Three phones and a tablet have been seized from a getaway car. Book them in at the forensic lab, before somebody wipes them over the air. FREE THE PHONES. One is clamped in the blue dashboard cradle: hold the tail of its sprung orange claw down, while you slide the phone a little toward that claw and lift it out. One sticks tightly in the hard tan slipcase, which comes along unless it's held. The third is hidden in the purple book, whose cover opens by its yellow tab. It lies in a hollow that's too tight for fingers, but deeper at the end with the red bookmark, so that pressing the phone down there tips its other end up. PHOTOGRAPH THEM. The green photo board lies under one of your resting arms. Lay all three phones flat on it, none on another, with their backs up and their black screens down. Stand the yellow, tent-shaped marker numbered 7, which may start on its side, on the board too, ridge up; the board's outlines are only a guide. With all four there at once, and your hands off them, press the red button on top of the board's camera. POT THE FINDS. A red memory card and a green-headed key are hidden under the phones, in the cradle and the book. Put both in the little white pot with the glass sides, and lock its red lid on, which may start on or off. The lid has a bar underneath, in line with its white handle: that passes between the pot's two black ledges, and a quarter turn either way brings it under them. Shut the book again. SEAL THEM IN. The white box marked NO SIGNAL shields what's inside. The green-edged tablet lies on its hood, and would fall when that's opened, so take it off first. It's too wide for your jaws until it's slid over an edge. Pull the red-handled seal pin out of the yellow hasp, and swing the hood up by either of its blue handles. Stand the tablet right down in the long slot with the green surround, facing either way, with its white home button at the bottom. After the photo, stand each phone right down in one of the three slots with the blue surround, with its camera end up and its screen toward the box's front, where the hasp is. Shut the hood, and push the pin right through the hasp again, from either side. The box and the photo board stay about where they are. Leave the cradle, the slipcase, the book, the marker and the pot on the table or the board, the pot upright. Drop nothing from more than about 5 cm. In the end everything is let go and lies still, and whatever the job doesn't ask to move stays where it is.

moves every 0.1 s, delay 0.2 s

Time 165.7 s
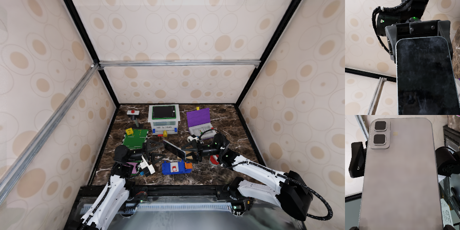C550 R511658315401505488508596473071 L489653318599494514509598482094

R476495519523498491490 L513477479488512494500
R470495518525497491490 L515471478489513494500
R468497516526497491490 L516467481489512493500
R466501515526496490490 L516468484489510494500
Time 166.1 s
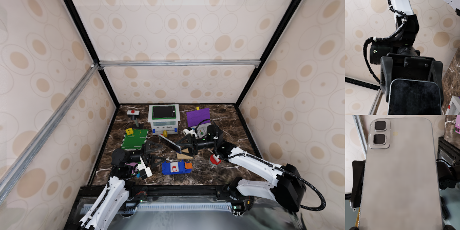C550 R504652322402513488514599491071 L491648311599489503511596476094

R465504514527496490490 L516471486488510494500
R465507514527496491490 L513477491489507496500
R465510513527495491490 L511484495490505498500
R466513513527494491490 L508492501491502500500
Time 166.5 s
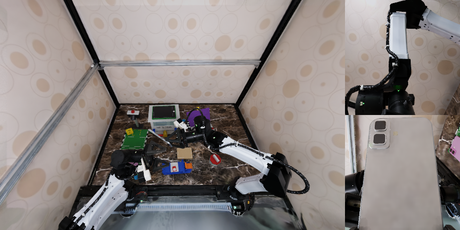C550 R491649327403522487520596517071 L496637302598483488513595470094

R466514514527494491490 L506497503492501501500
R467517514527493491490 L505501507492499501500
R467519514527493491490 L504502507493499501500
R469523514527493491490 L504502507493499501500
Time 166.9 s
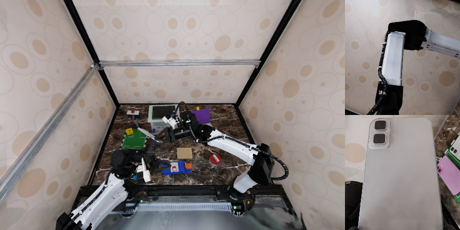C550 R479650332406532489525587542071 L497634300597481483513594468094

R470526514526492491490 L504502507494499501500
R472529515525492491490 L503502506494499501500
R473530516525492491490 L502501504496499501500
R476533515524492491490 L501501502
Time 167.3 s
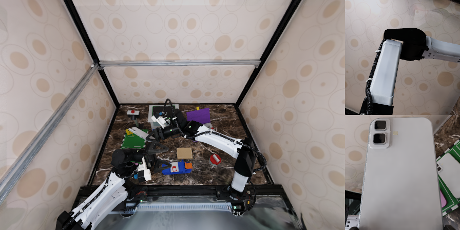C550 R467656337410542491527572564071 L498634301597481484513593465094

R477534515523491491490
R479535515522491492490
R480536515521491492490
R483538514520492492490
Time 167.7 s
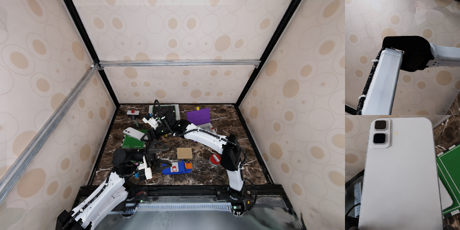C550 R458665343414550495526553581071 L498634302597481486512591462094

R484538514519492492490
R485539514518492492490
R486539515517492492490
R487540515516492492490
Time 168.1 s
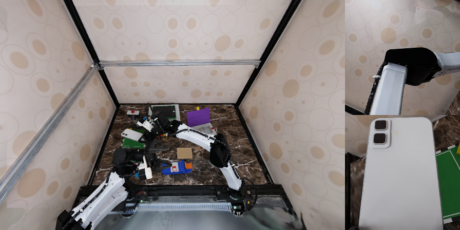C550 R451676349418557499523535591071 L498635302597481486512591461094

R489541514516492492490
R490543513515492491490
R492543513514492491490
R492543513514492492490
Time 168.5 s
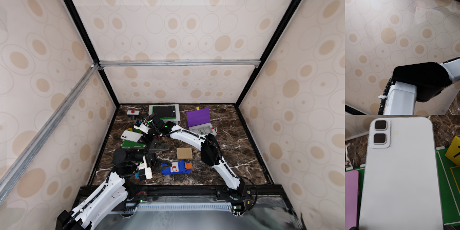C550 R446688354422562503518518597071 L498635302597481486512591461094

R494544512513492492490
R495543512511493492490
R495538512510494493490
R498529509507496494490
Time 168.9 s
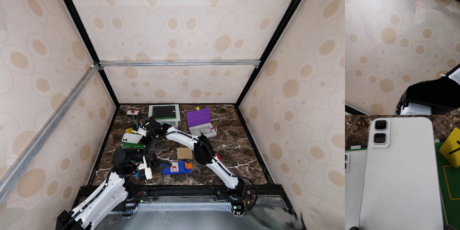C550 R443701359426567506511503599071 L498634302597481486512591462094

R500524506505497496490
R500520505504498497490
R499516505503499499490
R498516504
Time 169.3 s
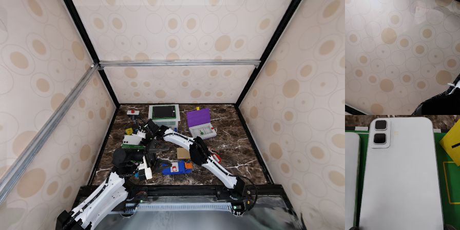C550 R441710362429570508506495600071 L498634302597481486512592462094

R499515503
R499514502
R500514501
R502518500
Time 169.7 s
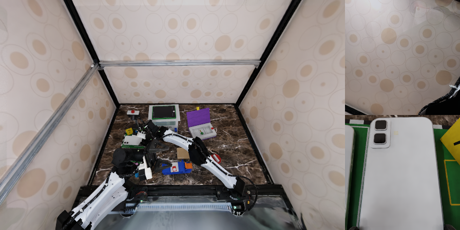C550 R440713363429569509505492600071 L498634302597481486512592462094

R504523499497500497490
R505525498497500497490
R506524497496500496490
R506519497497500497490
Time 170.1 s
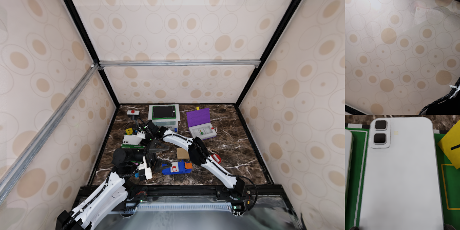C550 R440713364428568510505491599071 L498634302597481486512592462094

R505515498497500497490
R505515498497500498490
R505514498497500498490
R505513498497500498490
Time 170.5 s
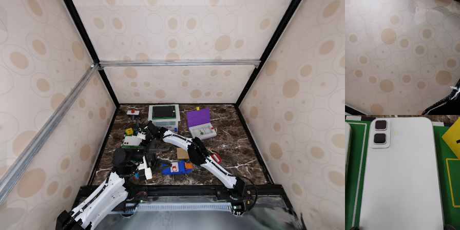C550 R440716363428569509505492600071 L498634302597481485512592462094

R505514498497500498490
R504512497498500498490
R502508497
R500503498
hold
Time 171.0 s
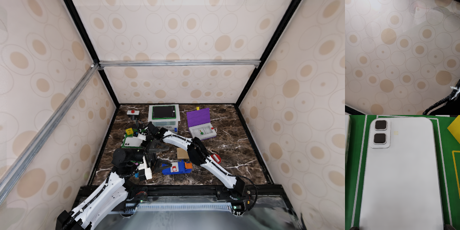C550 R441719363430571508505493600071 L498634302597481485512592462094

hold
R500500500499500500516 L498501502499499500500
R500500499499500500516 L497501504497499501500
R501501499499500499512 L492505512492496503500
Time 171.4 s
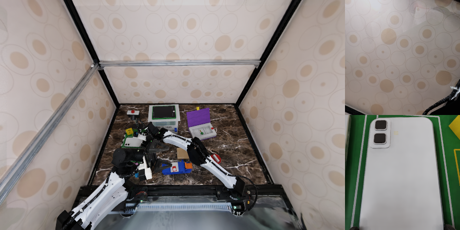C550 R441719363430571508505493600072 L498634302597481485512592462094

R503503498 L488509520487494504500
R504501499499501497500 L484514530482490506500
R503497499499501497500 L482519535478489507500
R503497500499501497500 L488519526481492506500
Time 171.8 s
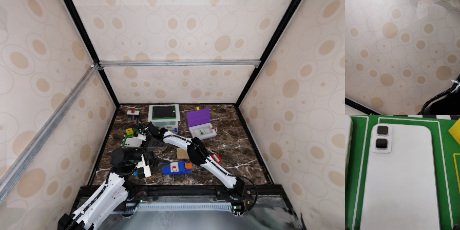C550 R440718363429570508504493600086 L495634305598482491513590459094

R503494500499501498500 L491519522481494505500
R504495499499501498500 L492519520482495505500
R505496497499501498500 L490518524482493504500
R505492496 L489518526481492504500
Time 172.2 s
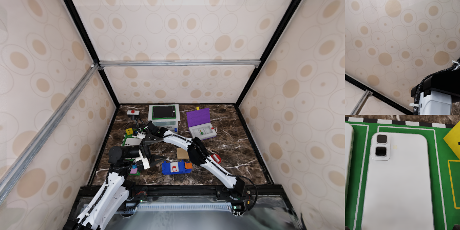C550 R440715363428569508505493600086 L491637313599486503514585449094

R508489494499502499500 L489517525482492504491
R509483492 L488516525482492504491
R510476491501503501500 L488515524483492504482
R506465493503503503500 L488516524484491504482
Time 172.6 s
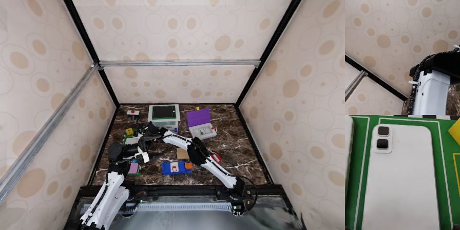C550 R442719362430571507505495600086 L488640319599490513516578440088

R513462488503504502500 L483517529482489505482
R521465483501506500500 L479518534481486505482
R531471478500507498500 L475519538479484506482
R533473479499508497500 L475522537478483506482
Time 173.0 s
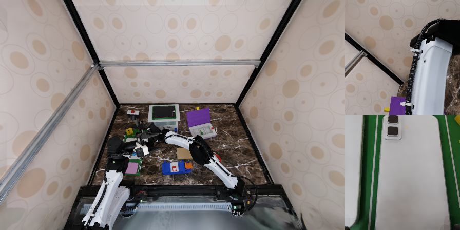C550 R446717358431572507506496600086 L484642327597496524520571432062

R523477488500507498500 L482520526482487505482
R523479489500508498500 L481519525483487505482
R529483486499508496500 L479518528483486505482
R527488486499507495500 L482513524486488504482
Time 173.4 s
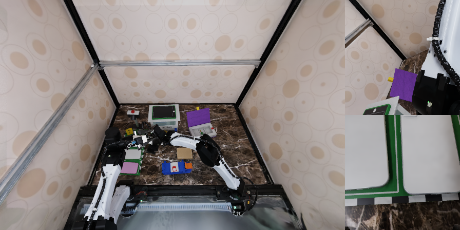C550 R456712352434575508511499599086 L477644337592506539528561425034

R528483486499507495491 L480514526485487505484
R532483484499508495491 L477515528484486505488
R529488486499507495482 L480511522488488504492
R532487485498508494482 L478512524487487505500
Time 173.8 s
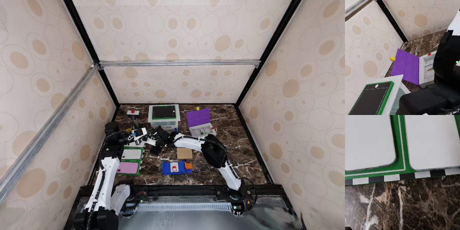C550 R463711347437577509516501599080 L472647346586515548535551421006

R535488485498509493482 L477514525485486505500
R532493486498507493482 L480510522488488504500
R536492486497508491482 L478512523486487504500
R540492486496509491487 L475514524484486505500
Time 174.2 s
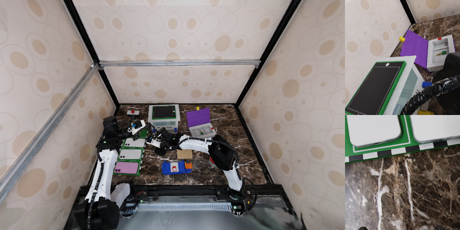C550 R472709343441580511522503597053 L466648354579525556542544421000

R536495486497508491494 L479510521487488504500
R541495486496509490500 L476513523485487504500
R544494488496510489500 L475516522483486504500
R539498489496509490500 L478512519486488503500
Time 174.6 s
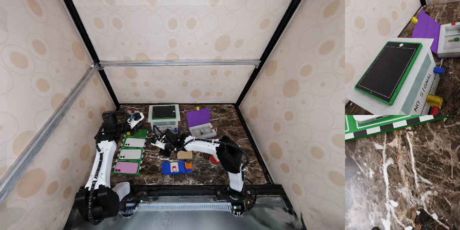C550 R480707339446583511528505596037 L460649362571535561550537421000

R544497491496510489500 L476514520484487503500
R548497492495512488500 L474516521482486503500
R543500493496510488500 L478512518486488502500
R547498495495511487500 L476515519484487502500
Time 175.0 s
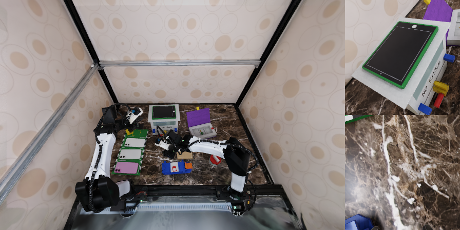C550 R489705336451586511535507593037 L455651369562546563557530423000

R551499496494513487500 L474517518482486502500
R560500496493515485500 L469516525480484503500
R564499497493516484500 L466519526478483503500
R563499498493516484500 L466523523476483502500
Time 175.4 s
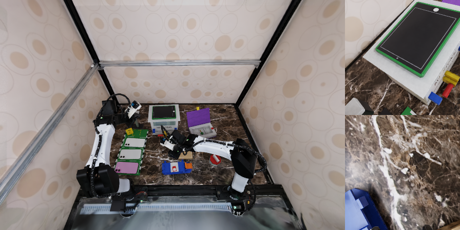C550 R498704335458590511544509589037 L448653376553556563564522427000

R563501498492516483500 L466523520476483502500
R564502498492516483500 L466524518476483502500
R564502497492515483500 L467525517476484502500
R564501495492515484500 L469523517478486501500
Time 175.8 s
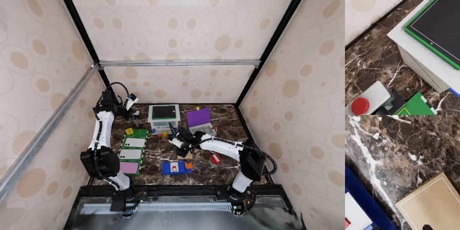C550 R512702336468594511557510581037 L439656387542569559574512434000

R563500494492514485500 L471522517480487501500
R563500491492513485500 L477518513485490500500
R563500489492512485500 L483514509490493500500
R563500486492511485500 L489511502493495499500
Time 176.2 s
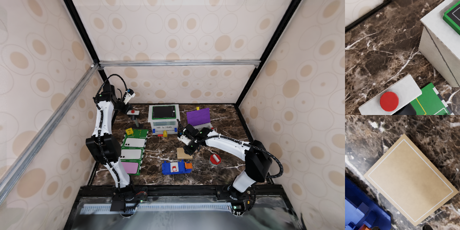C550 R526702339478597509569509571037 L431660396533579552581504442000

R562499484492511486500 L492508500496497499500
R562499481492510487500 L493507499496498499500
R561498479492509487500 L494508499497498499500
R561498475492507487500 L494508499497498499500
